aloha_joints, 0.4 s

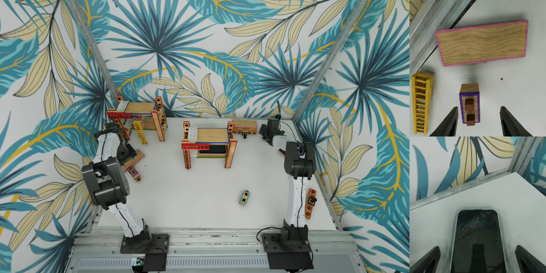R joints -2 137 96 5 21 14, 622 -388 37, 73 -38 -56, -46 -89 1, 93. L joints 21 107 87 -64 1 -23, 350 438 106, 10 3 -99, 69 -72 4, 50. Camera -114 65 896, 62 -2 -78, -1 -100 2
[0.365, 1.861, 1.524, -1.119, 0.015, -0.395, 0.54, -0.035, 2.392, 1.675, 0.095, 0.366, 0.249, 0.99]

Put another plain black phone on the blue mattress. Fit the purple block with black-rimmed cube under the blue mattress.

[0.373, 1.897, 1.504, -1.153, 0.017, -0.386, 0.55, -0.035, 2.392, 1.675, 0.094, 0.366, 0.249, 1.00]
